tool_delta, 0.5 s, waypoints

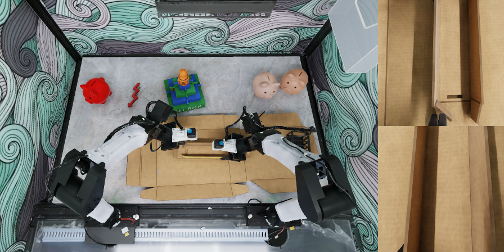R 137 867 211, -60 80 -1, -1 1 100, 56. L -32 824 236, 55 83 -1, 2 -3 -100, 0. Camera 893, 0 94 35, 100 0 0

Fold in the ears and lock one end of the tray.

R494501500499497500499 L500493529499507500500
